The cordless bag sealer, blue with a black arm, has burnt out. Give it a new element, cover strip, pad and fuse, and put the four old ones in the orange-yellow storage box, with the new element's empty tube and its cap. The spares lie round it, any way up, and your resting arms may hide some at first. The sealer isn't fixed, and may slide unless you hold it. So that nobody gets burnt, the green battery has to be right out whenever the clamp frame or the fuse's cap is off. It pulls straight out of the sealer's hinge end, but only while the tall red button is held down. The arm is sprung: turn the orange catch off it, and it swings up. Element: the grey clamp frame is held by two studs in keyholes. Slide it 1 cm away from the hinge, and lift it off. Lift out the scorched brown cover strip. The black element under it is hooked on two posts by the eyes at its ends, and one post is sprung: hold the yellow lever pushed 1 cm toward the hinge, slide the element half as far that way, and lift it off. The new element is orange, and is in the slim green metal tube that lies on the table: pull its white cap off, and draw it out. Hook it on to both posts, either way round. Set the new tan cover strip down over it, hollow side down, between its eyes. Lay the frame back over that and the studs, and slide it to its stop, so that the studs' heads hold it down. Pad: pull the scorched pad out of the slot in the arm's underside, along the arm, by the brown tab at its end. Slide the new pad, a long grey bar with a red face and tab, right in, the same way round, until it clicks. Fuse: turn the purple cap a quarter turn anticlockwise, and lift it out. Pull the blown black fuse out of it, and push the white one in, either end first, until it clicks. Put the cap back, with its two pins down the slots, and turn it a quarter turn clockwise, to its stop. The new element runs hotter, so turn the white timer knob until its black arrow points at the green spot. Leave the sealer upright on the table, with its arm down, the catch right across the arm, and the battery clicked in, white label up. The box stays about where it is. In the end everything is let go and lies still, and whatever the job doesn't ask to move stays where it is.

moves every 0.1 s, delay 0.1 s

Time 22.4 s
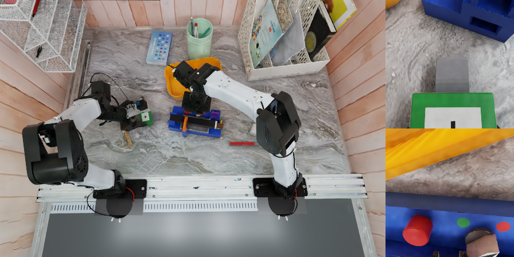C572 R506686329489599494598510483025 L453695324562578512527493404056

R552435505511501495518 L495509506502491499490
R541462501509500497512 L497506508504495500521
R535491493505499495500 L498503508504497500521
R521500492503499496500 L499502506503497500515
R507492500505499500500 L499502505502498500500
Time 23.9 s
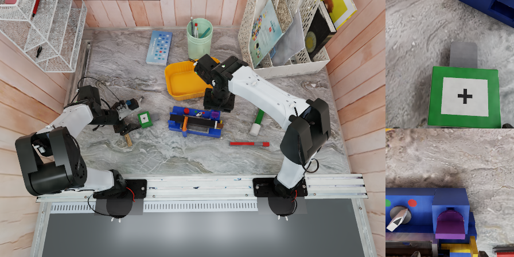C572 R524676328497600500599503483044 L446694324560578517536493407075

L502491501503502499500
L502491501503502499500
L502491501503502499500
L502493502
L501496502
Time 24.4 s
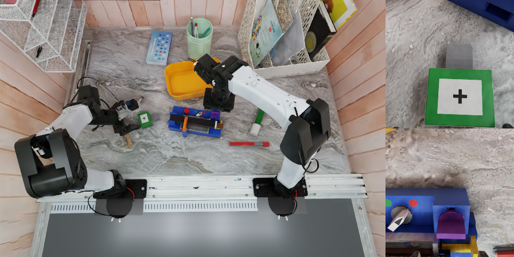C572 R524676328497600501598503483044 L446693324560578518535495406075

hold
hold
hold
hold
R498509501500500500500
R496517502501500501500
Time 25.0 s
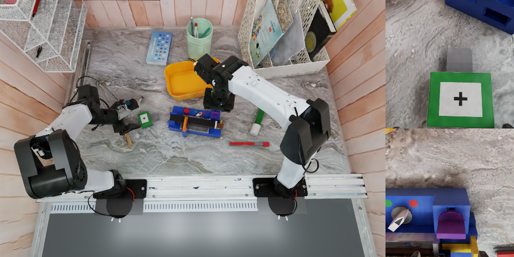C572 R523676329497600501598503482044 L447692324561577518534495406075

R498525500
R502532495498500498500
R502527494498500498500
R500521496
R500518497
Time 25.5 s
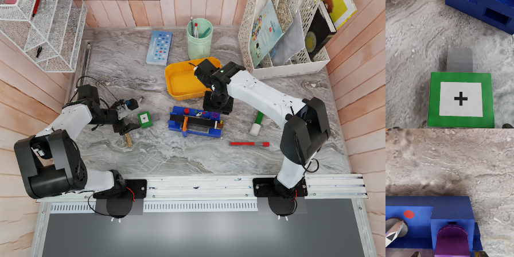C572 R523682329496600502598504482044 L447692324561577518534495406075

R500516496
R501514495498500498500
R502512494497500498500
R502512494497499497494
R503512493497499497494
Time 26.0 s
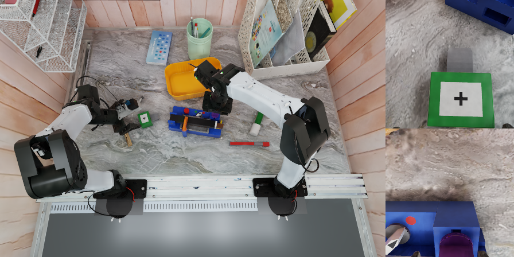C572 R523683329495600503598505481043 L447692324561577518534495406075

R503511494497499497488
R503509494497499498488
R501505496498499499488
R500502498499499500488
R499501499499499500488
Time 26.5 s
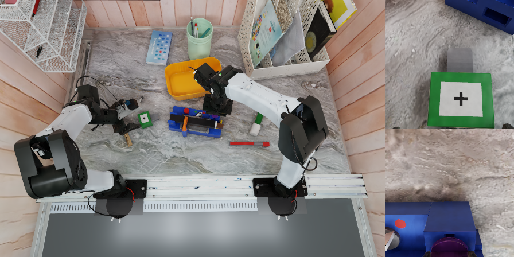C572 R524686328498600501598502481028 L447692324561577518534495406075

R499501499499500500494
R499501499499500500494
R499501499500489500494
R499501499500478500504
R499501499500466499500
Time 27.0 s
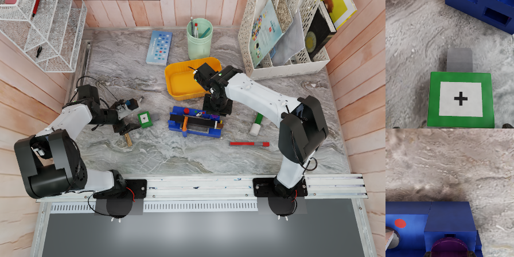C572 R524686328498600500599502487027 L447692324561577518534495406075

R499501499500458499500
R499501499500453499500
R499501499500450499500
R499501499500448499500
R500501498500447499500
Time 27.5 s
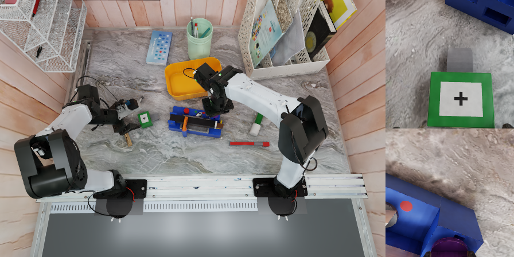C572 R523686329498600500592502539027 L447692324561577518534495406075

R500501499500446499500
R500501499500446499500
R500501499500447498500
R500501499500449498500
R501501499500455499500
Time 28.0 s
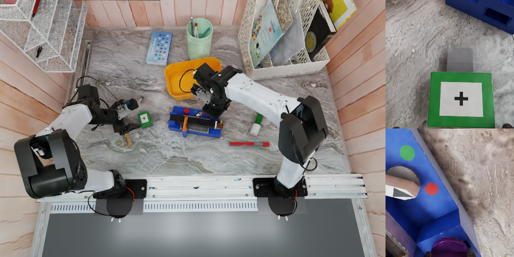C572 R522686329499600500553500585027 L447692324561577518534495406075

R501501499500460499500
R501501499500470499500
R501501500500477499500
R501501500500486499500
R501501500500491499500
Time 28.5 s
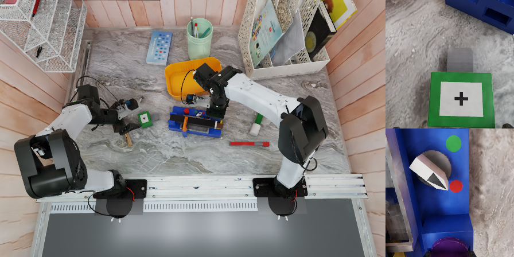C572 R522686329500600500521500598028 L447692324561577518534495406075

R501501500500495499500
R501501500500496500500
hold
hold
hold
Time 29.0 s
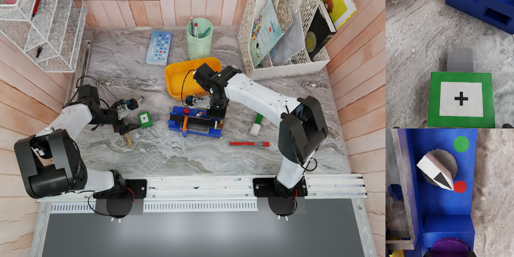C572 R522686329500600500517500599028 L447692324561577518534495406075

hold
hold
hold
hold
hold
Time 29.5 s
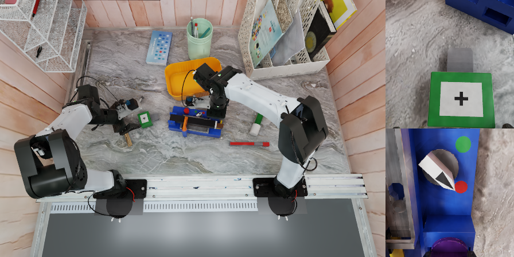C572 R522686329500600500516500599028 L447692324561577518534495406075

hold
R501500499499502499500 L505492501500498496500
R501499498499503499500 L510484503500497491500
R501494499499503499500 L518466507501494484495
R501489498499503499500 L524450510502492479495
R503483496498503498500 L529432514505492476491
R504477494497502498500 L533422516508493473494
R495463492495503505500 L537421512508495472491
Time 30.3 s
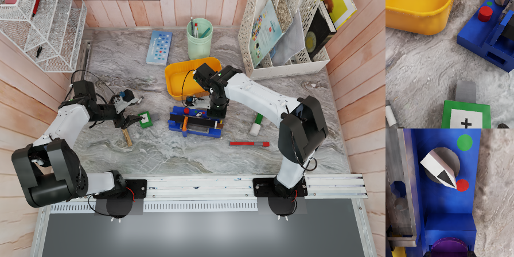C572 R522684328501600499516501599028 L453676329573563528542492410066

R486453490494503512500 L538424508508497472494
R481443485493504524500 L539431501507500473493
R480437480493506533500 L540437494506503474495
R481430474492507542500 L541447484504507474494
R479426469491508548500 L541453478503509475500
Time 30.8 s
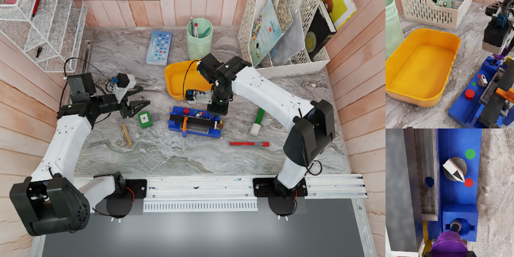C572 R520671325480598493519511598028 L467651330587535533540487409055

R479427470490508549500 L542458469502512476495
R478429472490509549500 L542460463503514477500
R478427478490509550500 L541461460505514477494
R479424479491509551500 L539462459506513477500
R482423479493509550500 L538467459505512478495
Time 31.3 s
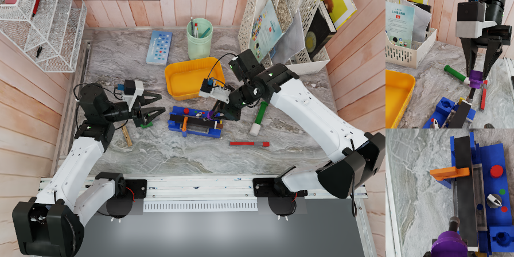C572 R517652314432573489520532592028 L484642315598510516518476405046

R486423478494508548500 L536469459504511479500
R491433476495505541500 L532476465502510482500
R495441475496503535500 L528484471500508484500
R497454479497500527500 L519488482499504488500
R498462483498499520500 L512488488500500490500
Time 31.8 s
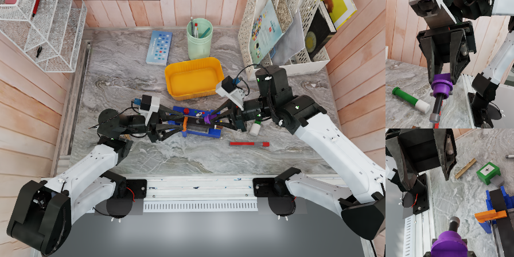C572 R516640305408539494514548587028 L498639299600494495493470405044

R497467491501498515500 L504486496502497492500
R497471495502498511500 L501490500502496494500
R499474497503499508500 L500494501501496495500
R500476496503499507500 L499496501501496496500
R500477496504499506500 L499496500501496497500
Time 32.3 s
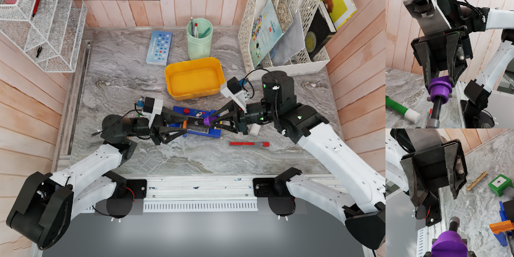C572 R516638304405531493511551585028 L499637299599489495492471405044

R500478496504498506500 L499496500501496497500
R500481496504498505500 L499496500501497497500
R500485498503499504500 L499496500502498498500
R500489500502500502500 L499497500
R500492501 L500498499
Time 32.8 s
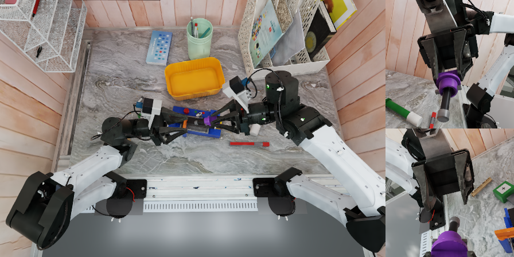C572 R516633302404527492507549587028 L499636299599487498494471404044

R500495501
hold
hold
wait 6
R500501500500500500490 L505498501501500497500
L511494502504500495500
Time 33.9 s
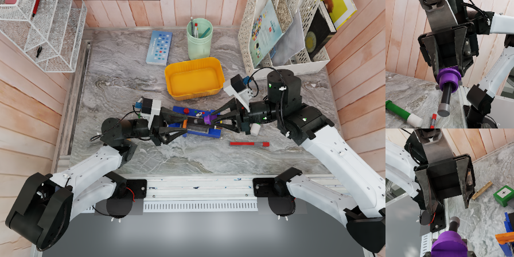C572 R516632303404526493507548587027 L499635298599487498494472404044

L516495503503501494500
L517494505502501494500
L516491507503500493500
L515488508503500493500
L511487507503499493493
